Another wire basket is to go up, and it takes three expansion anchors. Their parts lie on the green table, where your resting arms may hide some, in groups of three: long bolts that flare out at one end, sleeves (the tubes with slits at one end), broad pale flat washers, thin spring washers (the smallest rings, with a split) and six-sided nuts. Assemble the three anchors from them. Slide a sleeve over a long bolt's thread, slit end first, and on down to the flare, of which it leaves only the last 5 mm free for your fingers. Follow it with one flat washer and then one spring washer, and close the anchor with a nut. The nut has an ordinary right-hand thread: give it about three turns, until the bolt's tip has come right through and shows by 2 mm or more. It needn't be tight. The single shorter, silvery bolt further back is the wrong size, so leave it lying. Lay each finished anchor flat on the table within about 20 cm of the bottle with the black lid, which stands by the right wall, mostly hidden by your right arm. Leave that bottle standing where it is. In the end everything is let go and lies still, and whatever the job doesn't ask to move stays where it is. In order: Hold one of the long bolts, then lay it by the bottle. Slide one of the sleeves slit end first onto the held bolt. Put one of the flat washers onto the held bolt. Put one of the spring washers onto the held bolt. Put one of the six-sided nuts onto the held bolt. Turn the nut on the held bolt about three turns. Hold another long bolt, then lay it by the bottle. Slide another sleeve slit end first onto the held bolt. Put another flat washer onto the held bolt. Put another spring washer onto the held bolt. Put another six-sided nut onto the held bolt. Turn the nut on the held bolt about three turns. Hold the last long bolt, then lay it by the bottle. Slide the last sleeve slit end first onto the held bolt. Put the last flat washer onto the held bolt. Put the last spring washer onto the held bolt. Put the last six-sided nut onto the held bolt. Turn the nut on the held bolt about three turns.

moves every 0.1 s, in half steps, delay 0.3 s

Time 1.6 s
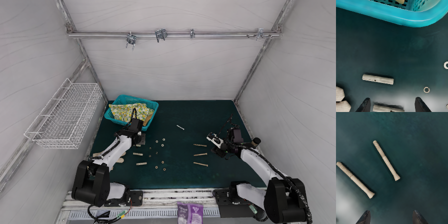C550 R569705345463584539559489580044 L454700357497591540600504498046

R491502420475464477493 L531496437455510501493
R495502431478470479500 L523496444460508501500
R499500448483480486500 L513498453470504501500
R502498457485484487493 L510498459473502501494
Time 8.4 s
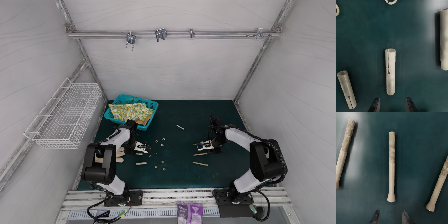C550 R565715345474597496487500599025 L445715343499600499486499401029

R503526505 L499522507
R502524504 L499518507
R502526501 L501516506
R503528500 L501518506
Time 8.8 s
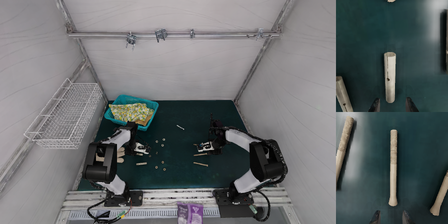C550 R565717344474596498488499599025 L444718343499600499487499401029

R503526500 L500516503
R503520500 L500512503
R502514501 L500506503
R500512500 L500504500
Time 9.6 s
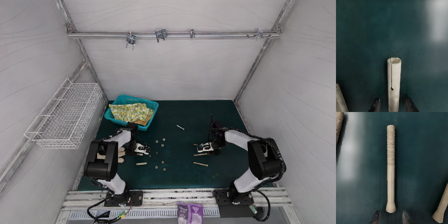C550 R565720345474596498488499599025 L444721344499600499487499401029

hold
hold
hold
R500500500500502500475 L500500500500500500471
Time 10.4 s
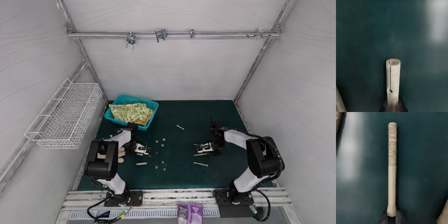C550 R565721345474597497487500599010 L444721344499600499487499401011

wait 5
R493470502506498502491 L508474496498496499490
R486442504512494505491 L516450493498492499490
R474430510524488512491 L534442487496482499490
R464430515534482518491 L551440488498472499490
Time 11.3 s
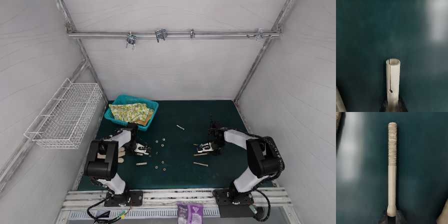C550 R565721345474597497488500599010 L444721344499600499487499401011

R453442519539478522491 L562450481497464497490
R447454513541474523491 L564458475494458498490
R443456518545472524491 L566460474493454496490
R441452524549472525491 L570458478495454496490
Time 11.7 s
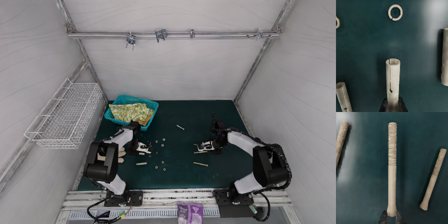C550 R563712346468594510484485598010 L451716341499600495497495400011

R439448530551472526491 L570458478497452495490
R438446534552472528491 L572458476495452493490
R437448536554472529491 L572458476495450493490
R434448536555470527491 L572458476494452495490
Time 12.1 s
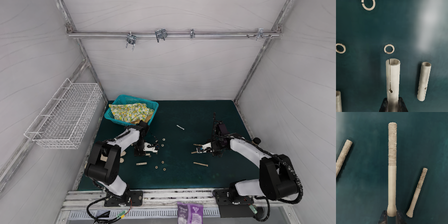C550 R557709346459589521478468592010 L460713337499600492513492401011

R431448536558470527491 L572460476494452495490
R430448541560470528491 L572462476494452495490
R430450541561472530491 L571464473491450495490
R429448542563472531491 L571466473491452495490
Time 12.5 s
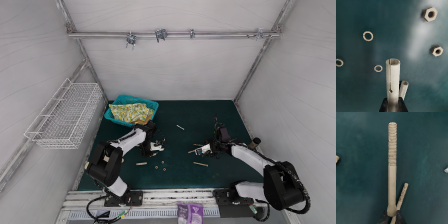C550 R551707348447578532473448581010 L470709334501600490531490406011

R425450544565472531491 L571468473490452497490
R423452546565472531491 L571470473490452497490
R422452544567472532491 L570470478490454497490
R425446544567474532491 L567472482490456497490
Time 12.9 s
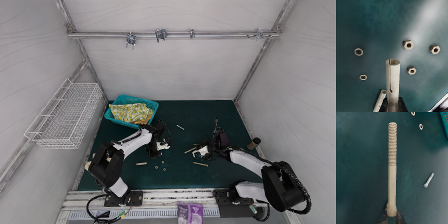C550 R543707350435565540472431566010 L481705331505599488549488414011

R438436540560480528491 L550476490493466496490
R443430538560480528491 L542482496494476498490
R445430535558480527491 L537484502495486496490
R446442528553480523491 L537486505497492497490
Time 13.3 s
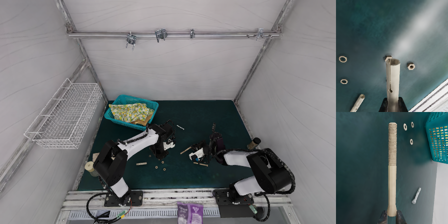C550 R535710354425549544474417549010 L491703328508599486565485426011

R455446520546484520491 L530486504498494496490
R465440518538488516491 L526486503
R476440514533492514491 L525486505
R480448512527494512491 L528486507
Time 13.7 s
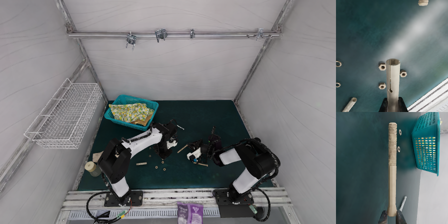C550 R531710356419539545477410537010 L494703329508599485568484428011

R482458509522494508491 L529486506
R484464507518494507491 L529486506
R486470507516496506491 L526486503
R489476507512498505491 L520486501
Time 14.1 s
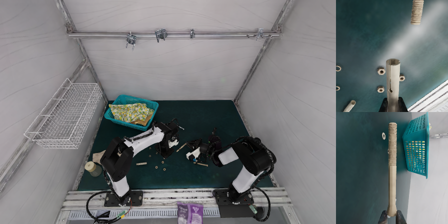C550 R529706357417532546480406529010 L497703331508599485569484429011

R494482508509498502491 L515486497
R496490507 L513486497
R499494507 L513486497
R501496506 L513486497
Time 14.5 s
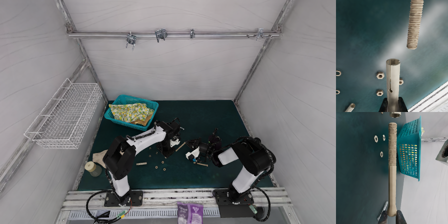C550 R528703357416528546481405524010 L498703331508599485569484429011

L511488496
L505494497
L503496497
hold
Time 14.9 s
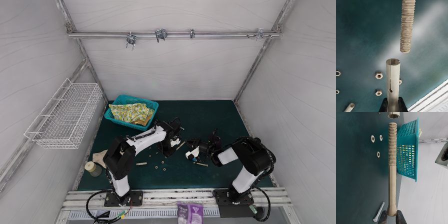C550 R527702358415527546481404522010 L499702331510598485569483429011

hold
hold
hold
hold
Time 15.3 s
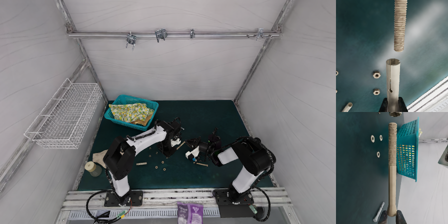C550 R527703358416527546481404522010 L499701331510598485569482430011

hold
hold
hold
hold
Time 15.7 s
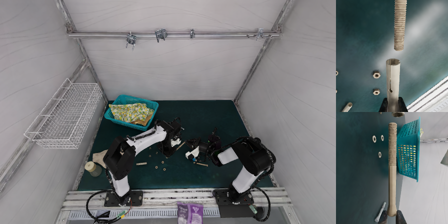C550 R527703358416528546481405523010 L499701331510598485569482430011

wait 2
L506502499
L510504498
L510504500
L509504505
L506506508
L503506505
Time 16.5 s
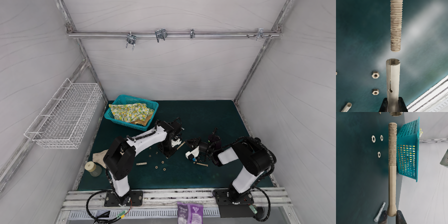C550 R527703358416528546481405523010 L500701330510598485568482429011

L502508504
L503506503
L502506504
L502506504
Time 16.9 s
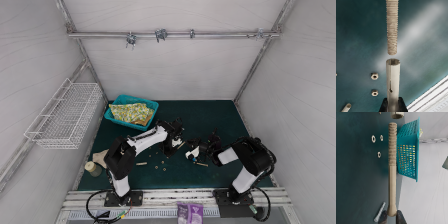C550 R527703358416528546481405523010 L501701331510598485569482429011

L500504503
hold
hold
hold
hold
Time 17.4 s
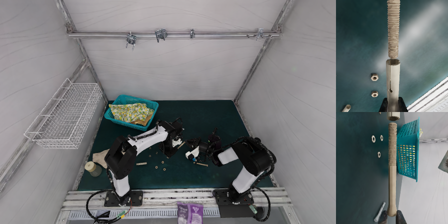C550 R527703358416528546481405523010 L501702331510598485569482429011

L502500501
L505502504
L506502505
L508502506
L508500506
L509498508
L506498505
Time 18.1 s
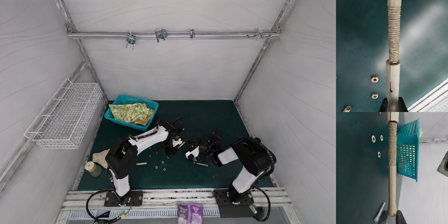C550 R527703358416528546481405523010 L502702332510598485569482430011

L503498503
hold
hold
L509500508
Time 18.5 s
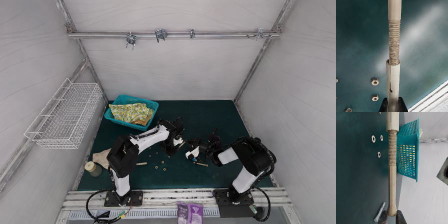C550 R527703358416528546481405523010 L503702333510598485569482430011

L517500514
L530502527
L536504532
L525502520
L520502517
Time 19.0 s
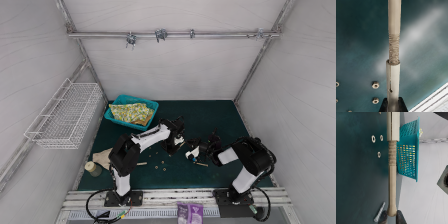C550 R527703358416528546481404523010 L506702335511598486569482430011

L515502513
L522502518
L512504510
L508502506
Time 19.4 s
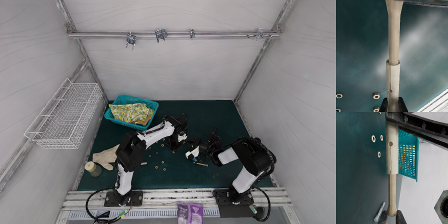C550 R527703358416528546481404523010 L511702340512598486569482430011

L505502504498502506490
L508502506
L509504508
L506504505
